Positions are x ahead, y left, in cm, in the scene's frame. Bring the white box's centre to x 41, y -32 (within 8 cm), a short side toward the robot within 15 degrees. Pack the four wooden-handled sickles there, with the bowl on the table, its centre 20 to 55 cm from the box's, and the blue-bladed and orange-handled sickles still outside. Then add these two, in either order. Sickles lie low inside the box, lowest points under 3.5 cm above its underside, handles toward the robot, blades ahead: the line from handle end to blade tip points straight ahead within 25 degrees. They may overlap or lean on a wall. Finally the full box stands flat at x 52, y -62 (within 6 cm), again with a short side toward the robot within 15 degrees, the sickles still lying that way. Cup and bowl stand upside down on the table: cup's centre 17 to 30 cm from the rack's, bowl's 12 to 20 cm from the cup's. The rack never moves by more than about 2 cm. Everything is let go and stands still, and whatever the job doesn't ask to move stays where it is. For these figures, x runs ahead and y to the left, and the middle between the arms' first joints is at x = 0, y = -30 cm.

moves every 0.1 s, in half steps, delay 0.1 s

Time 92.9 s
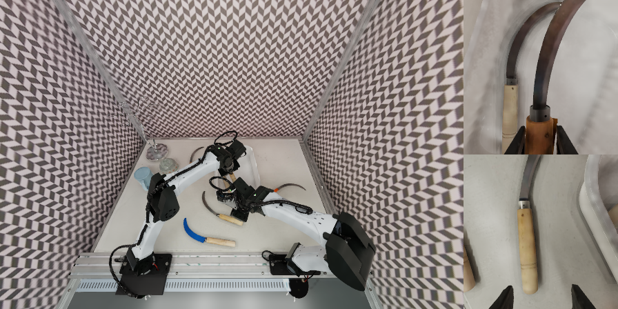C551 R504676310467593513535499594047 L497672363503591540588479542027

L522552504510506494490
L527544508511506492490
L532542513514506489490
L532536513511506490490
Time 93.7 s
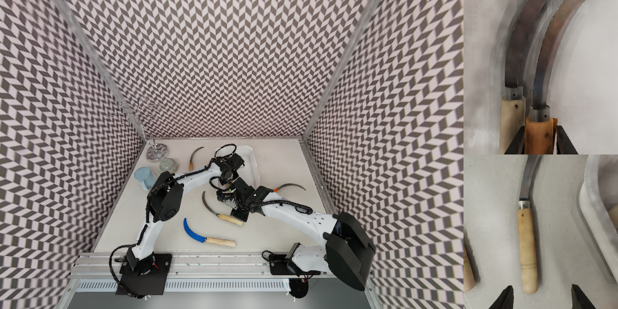C551 R504676310467593513535499594047 L497689363505590542588476542027

L519524502504506500490
L517518501503506499514
L516518499502506501514
L514520498501506503512
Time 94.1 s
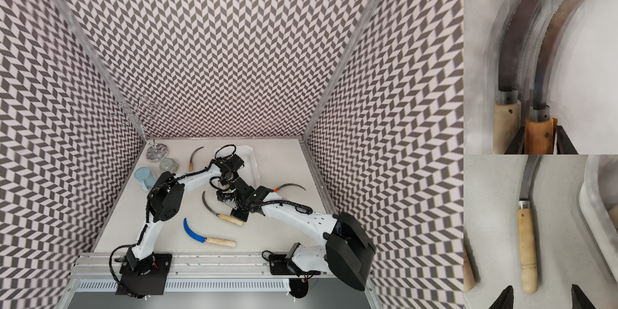C551 R504676310467593513535499594047 L498689364507589544587473541038

L510520494498506504500
L510522494498506504500
L510522494498506504500
L510522494498506504500
L510522494498506504500
L511498492498506504500
L508474493498504504500
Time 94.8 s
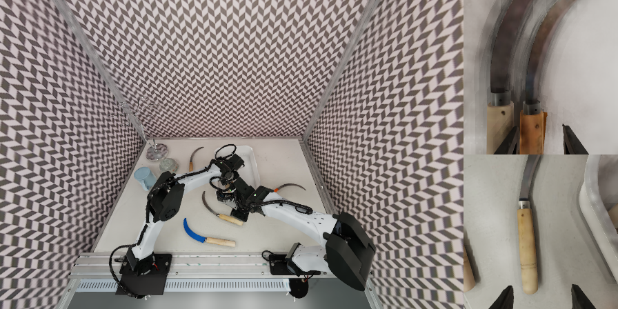C551 R504676310467593513535499594047 L498689364507589545587473540039

L508444493
L506418496
L503406493
R485500499 L496400489
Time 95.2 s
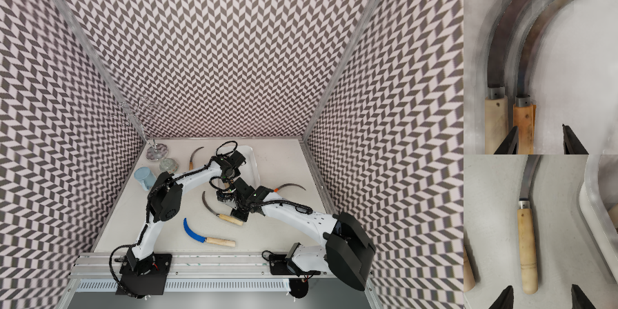C551 R504676310467593513535499594047 L500681366508589545588473540039

R469500496 L491396487
R455500497500498500500 L487392485
R465500504 L488420483497502505500
R459514507 L458444487502502505500
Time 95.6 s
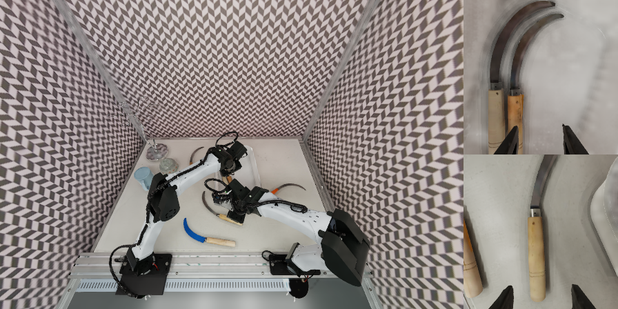C551 R498676308466594511531500595047 L501665366509588546587471539039

R450530507503502499500 L430466489506504507500
R439540507 L414462495510504507500
R455546512 L413446516521502497500
R472546518505506503500 L414446532528502493500
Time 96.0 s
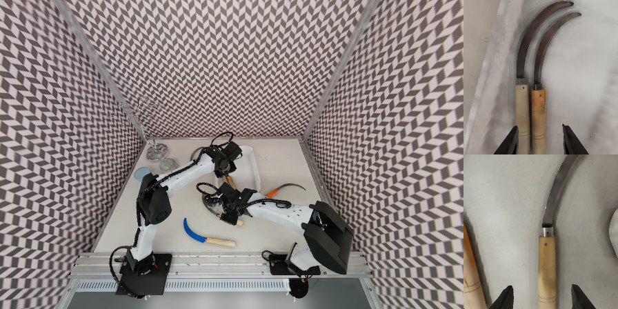C551 R491683307468594508529501596047 L490666362505590544590476537039

R483550518506506505500 L412462532529502494500
R494544513505506503500 L444468529525504494500
R501548507503506499500 L446472530525504494506
R498542508 L443470531528506493506
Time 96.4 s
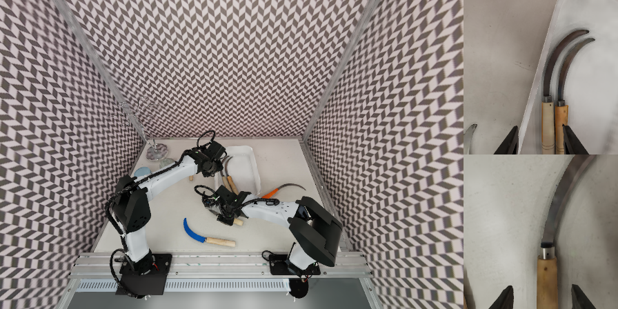C551 R489688309466593510530500595047 L477665365506586551590473535041

R498546508 L423474528527504495500
R503540504 L443466528525504494500
R505534503 L448462531526504492500
R505526503 L444466529528508493500
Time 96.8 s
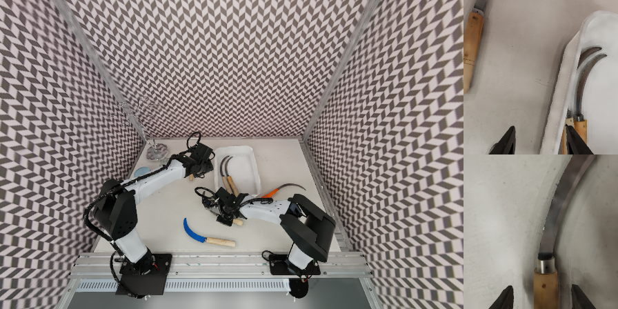C551 R488693310465593511530500595047 L465666367506582557590470533044

R508528502 L427476523525508494500
R511526501 L442470526523504493500
R512528499 L449466529526506492500
R511526501 L448466526528508493500
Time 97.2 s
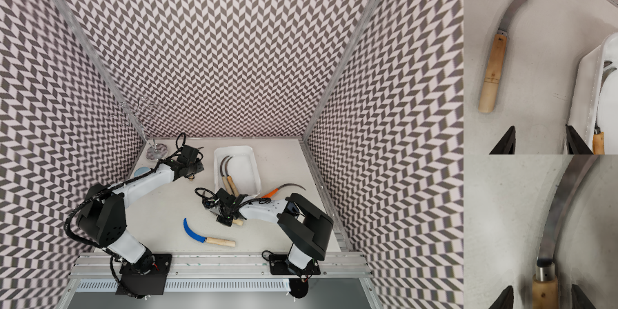C551 R487694310464593512530500595047 L453667369507578562589467531044

R512530499 L432474523529508496500
R512526499500504496500 L444468525524506496500
R512528497500504496500 L452478532527508495505
R512528499 L456492537527510495505
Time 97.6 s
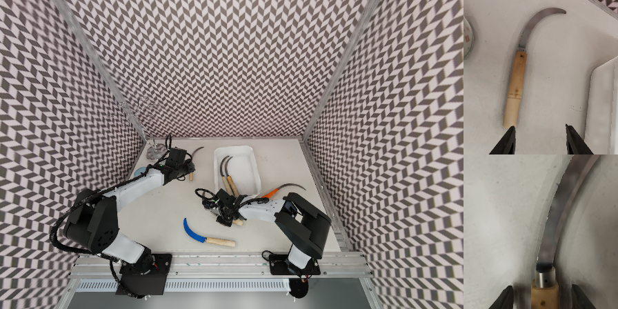C551 R487696310464593512530500595047 L442668370509574567590465527046

R512530497500504496500 L448508535524508496500
R515528496499504493500 L456518541522506495500
R518528495499504493500 L481526546521506497500
R519528493497504492460 L502522538517508497500
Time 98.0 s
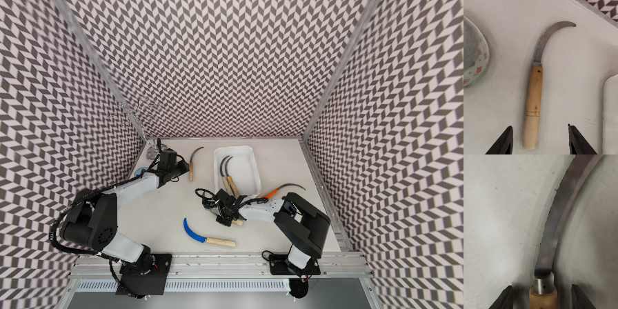C551 R486696311463592513530499595047 L434674374510570571589462524048

R519528493497504492460 L506510525512506497500
R520528494498504490472 L504486520512504497500
R522530491495502491480 L500478518512502497500
R522530491495502491480 L498482514510500498500
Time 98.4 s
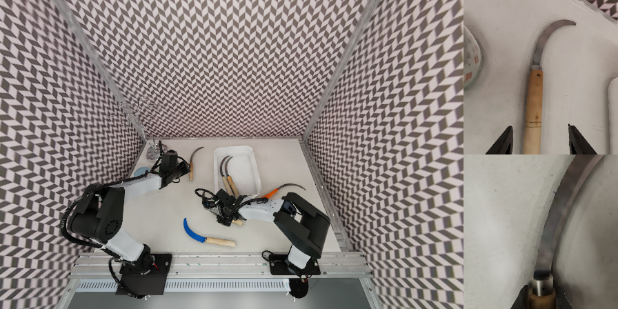C551 R486696311463592513531499595021 L435677375512568572590461522048

R522528491495502491480 L499486513507500499500
R522530491495502491490 L497486512507500499500
R522530491495504491490 L498486510507500499500
R522528491495504491490 L498486510507500499500
R522528491495502491490 L498488510507500499500
R522504491495502491490 L498488510507500499500
R522480491495502491490 L498486510507500499500
R522450491495502491490 L498488510507500499500
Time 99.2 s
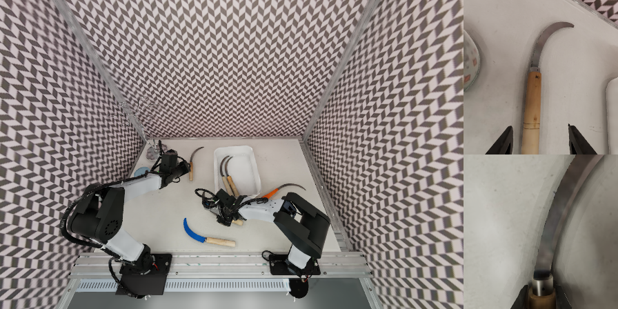C551 R486696311463592513531499595021 L435677375512568572590461521048

R519422491497502492490 L498488510507500499500
R512402497 L499488511507502499500
R506418501 L498488510505502498500
R509422500 L498488510505500498500
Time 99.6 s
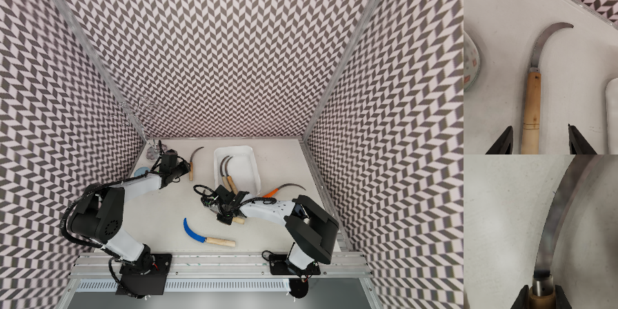C551 R487684311464593512531500595021 L435677376512568573590461521048

R515424496 L498488510505500498500
R513408495 L498488510507500499500
R510416498 L498488510507500499500
R515416511503508499490 L498488510505500498500
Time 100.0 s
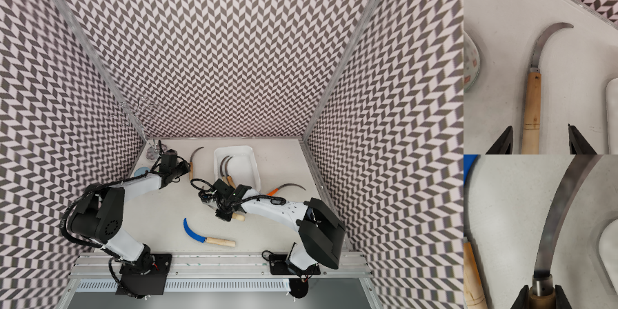C551 R487673311465593511531500595021 L435676376512568573590461521048

R523422522502514496490 L498490508
R529416533500520496490 L498490508
R536434559501530498490 L498490510
R547460575502538496490 L498490510
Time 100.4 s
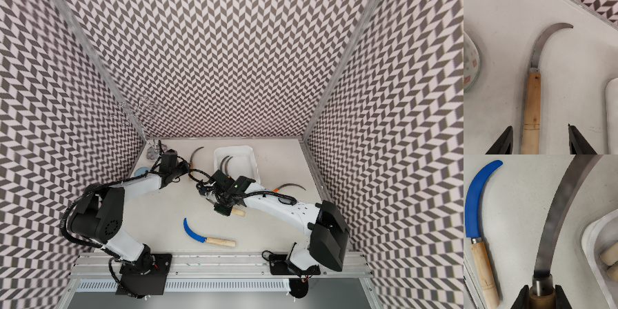C551 R487661315465593514536500593021 L435676376512568573590461521048

R548486576500540496490 L498490508
R545496579498540495490 L498490510
R540498585500542496490 L498490510
R534494582501540498490 L498490510
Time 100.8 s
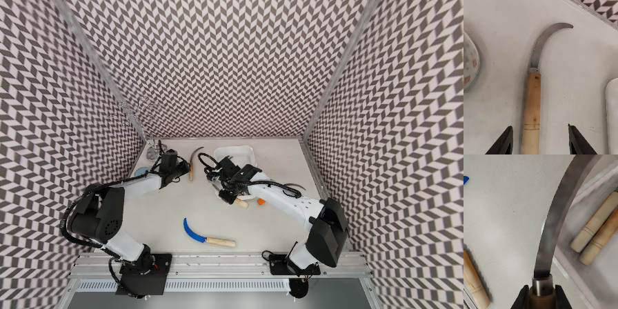C551 R494660326469593518553501585021 L435676376512568573590461521048

R537492586503542499490 L498490510
R536490588503542499490 L498490510
R535492585504540497490 L498490508
R537492586502542496490 L498490508
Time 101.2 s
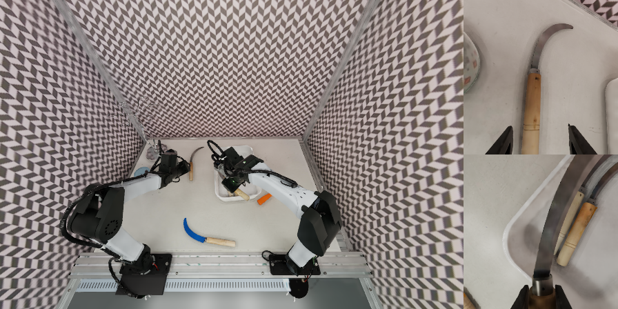C551 R498659339473593524568501573021 L434676376513567573590461521048

R540494585502544496490 L500492504
R539494582501542498490 L500494504
R541494581502542496490 L500494504
R540494574502540496490 L500494504
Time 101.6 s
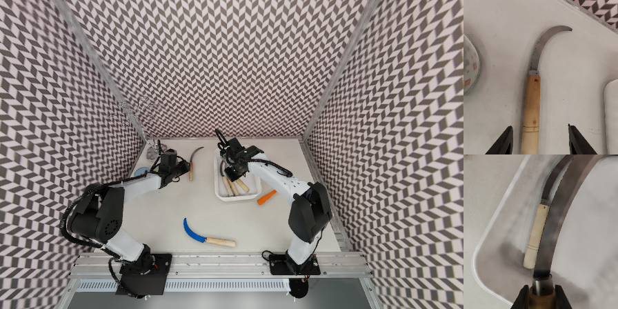C551 R502659352478593528581501559021 L434676376513567573589460521048

R537494568502536496490 L500494504
R534496556502532496490 L500494504
R528498540502524496490 L501494503
R523508526502518496490 L501496503
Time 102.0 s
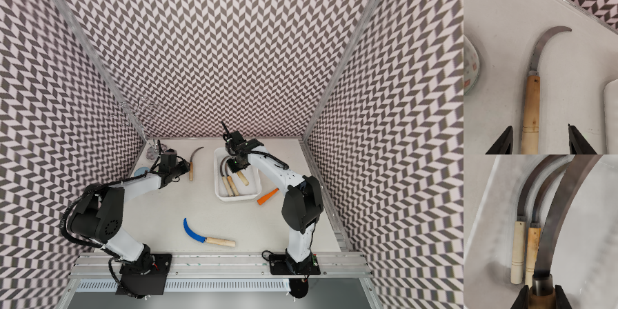C551 R505659360483593531588501548021 L434676376513566574589460520048

R519514520502514496490 L501496503
R517518521502512496490 L501496503
R518522522502512496490
R518522524504512497490
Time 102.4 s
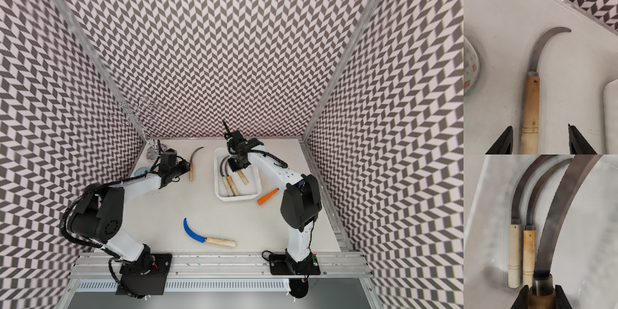C551 R506660361484594531589501545021 L434676377513566574589460520048

R518522524504512497490
R517524521504512497490
R517524519502510496490
R517522517502508496490
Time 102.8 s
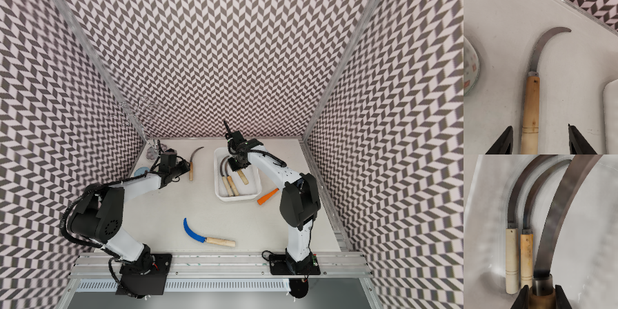C551 R506662363484594531590501543021 L434676377513566574589460520048

R516516514502508496490
R515512511504508497490
R515512511502508496490
R515512509502508496490
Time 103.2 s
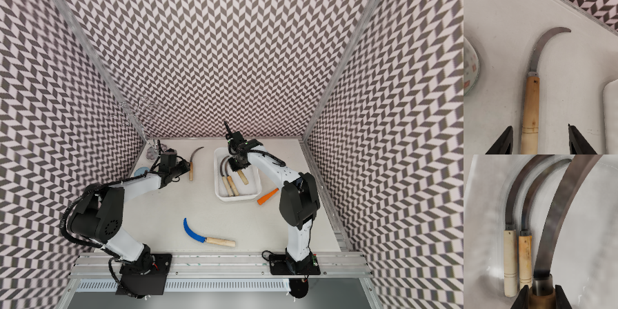C551 R507663363484594531591501542021 L435675377513566574589460520048

R515508511502506496490
R515508511502506496490
R515508511502506496490
R515508511502506496490
R515508511502506496490
R514508509504506497490
R508506506
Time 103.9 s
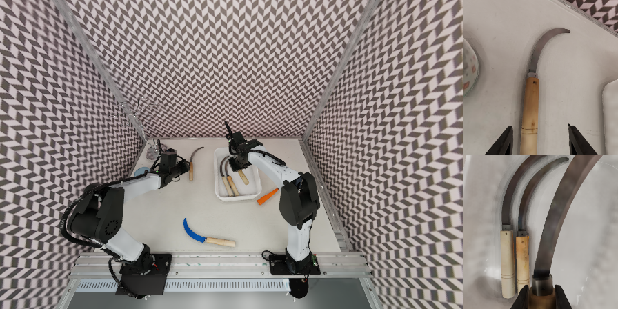C551 R508664364486594532591500541021 L435675377513566574589460520048

R504502502
hold
hold
hold
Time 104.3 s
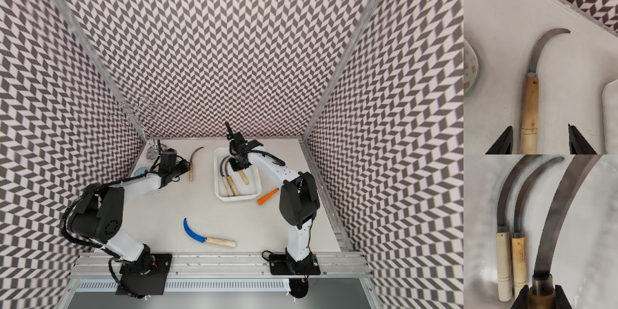C551 R508665365487594533592499540021 L435675377513566574589460520048

hold
R500516500 L503514512494504499500
R499536497 L506526525486508498500
R499562497 L508546539478512496500
R496572500 L506566538469514496500
R493562506505502503490 L507570523467514495500
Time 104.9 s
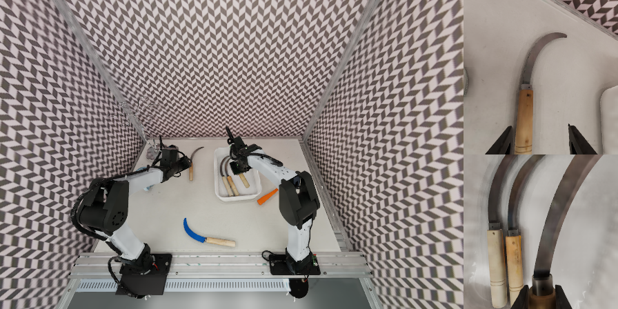C551 R510674363488594531592499540021 L436678385517569571589459518048

R490564511505502503490 L505574513472512498500
R490572513505502503490 L502574505478510499500
R490558511 L501560498485506499500
R492552507 L498556499489504499500
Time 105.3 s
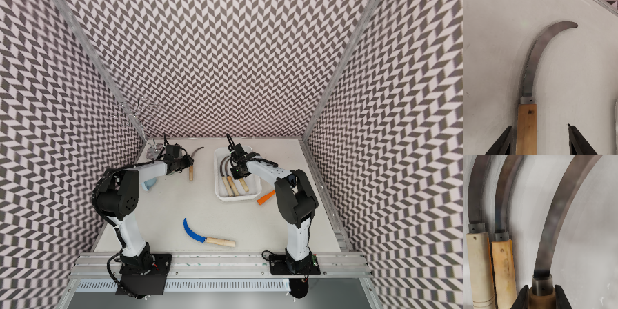C551 R510685363488594531592499538021 L436687389521575563590460518048

R489538508 L497548501494502499500
R489538508505500503490 L498544504
R491544505 L498542504
R493534501 L499538502
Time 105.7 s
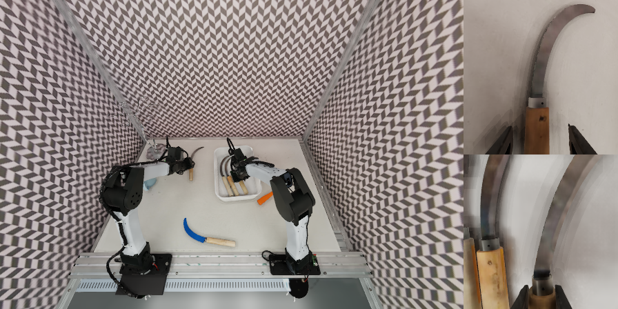C551 R510691363488594533593499538021 L436692390521576561590460518048

R493520501 L498540499
R492508503502498501514 L497548492
R492504503502498501513 L496558485491500500500
R494504499500498500511 L496568480488500501500
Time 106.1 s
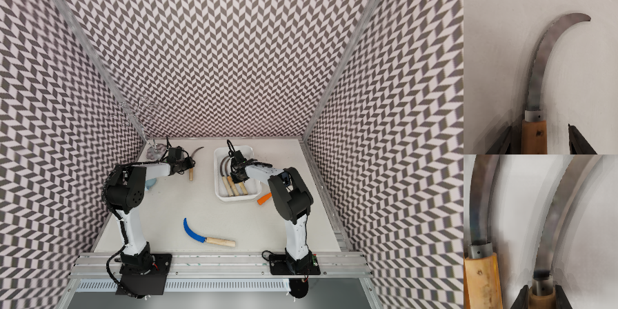C551 R509693364487593534593499537032 L437692393522572565590459516048

R495506496 L495578473485500499500
R496484494 L493578468482500500460
R496462494 L492578461479500501460
R498432495 L495570458478500501472
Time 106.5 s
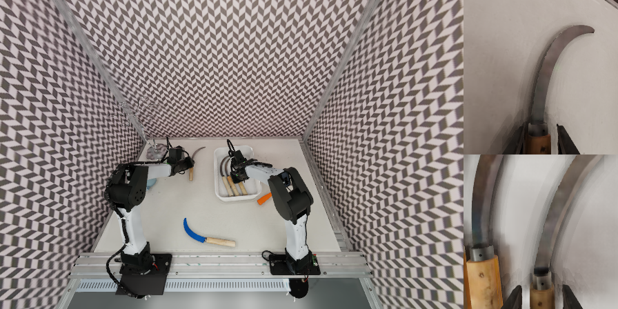C551 R509692364488593533593499537032 L436694395523570568589457514022

R495404497 L496568456477500502480
R495386497 L495568458479500503480
R499382493 L495568458479500503480
R502386486 L495568458479500503490
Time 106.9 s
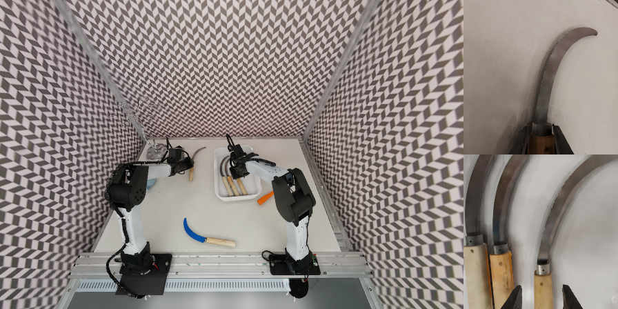C551 R508679366487593535593499537032 L436694395523570568589457514022

R508394479495500497500 L495568458479498503490
R508424477495500497500 L495568458479500503490
R530436470495516497500 L495544458477500502490
R551444462495530497500 L495520458477500502490
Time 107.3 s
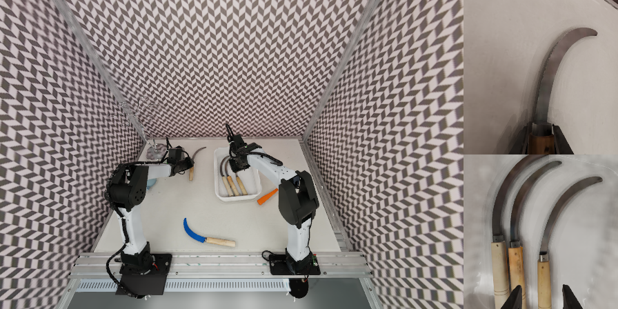C551 R509667366487593535593499536032 L436694395523570568589457514022

R562454463496538498500 L494492457477498502490
R563466465498540499500 L495462458479498503490
R564488468496538498500 L496436463481498502490
R560500471495538497505 L496412471486498502490
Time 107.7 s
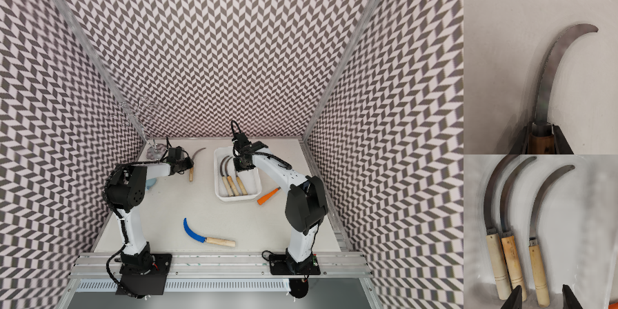C551 R516662362493593537598500519032 L436692391523575562590459517022

R557502472496538498505 L498390486493498501490
R556496471498538499500 L500370496
R542490478501528498500 L501384503507498499490
R542486482501528498500 L501382503510498498490
